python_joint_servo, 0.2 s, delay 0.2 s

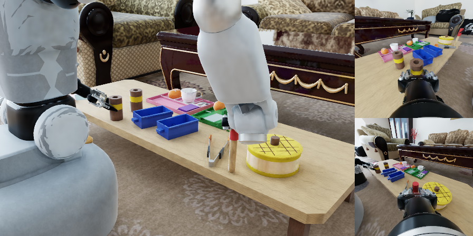R joints -21 -4 -59 97 68 30 -24, 373 -399 336, 68 54 -50, 62 -79 0, 26. L joints 77 -27 -9 -102 -39 -3 15, 412 194 240, 60 -62 -50, -72 -70 0, 52. Camera -434 -880 733, 70 61 -37, 66 -75 1
right.servo_j([-0.360, -0.074, -1.032, 1.688, 1.195, 0.523, -0.419])
right.gripper.move(0.026)
left.servo_j([1.348, -0.480, -0.162, -1.783, -0.675, -0.053, 0.262])
left.gripper.move(0.052)

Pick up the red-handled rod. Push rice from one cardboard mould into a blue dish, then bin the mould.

right.servo_j([-0.326, -0.171, -0.988, 1.782, 1.221, 0.450, -0.451])
right.gripper.move(0.000)
left.servo_j([1.397, -0.407, -0.214, -1.884, -0.736, -0.011, 0.206])
left.gripper.move(0.011)
